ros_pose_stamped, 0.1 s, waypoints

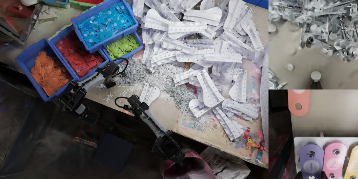R 149 -47 53, -2 -4 -100, 100 8 -2, 23. L 267 221 15, 7 -9 -99, -69 -72 2, 1. Camera 51 -40 1408, 16 7 -98, 41 -91 0
right_pose: {position: {x: 0.1493, y: -0.0475, z: 0.0534}, orientation: {x: 0.679, y: 0.734, z: -0.020, w: 0.007}}
right_gripper: {position: 0.0229}
left_pose: {position: {x: 0.2674, y: 0.2212, z: 0.0150}, orientation: {x: 0.927, y: -0.370, z: 0.052, w: 0.029}}
left_gripper: {position: 0.0014}

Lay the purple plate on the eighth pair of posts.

right_pose: {position: {x: 0.1487, y: -0.0489, z: 0.0491}, orientation: {x: 0.679, y: 0.734, z: -0.030, w: 0.008}}
right_gripper: {position: 0.0128}
left_pose: {position: {x: 0.2698, y: 0.2204, z: 0.0169}, orientation: {x: 0.926, y: -0.372, z: 0.056, w: 0.030}}
left_gripper: {position: 0.0000}
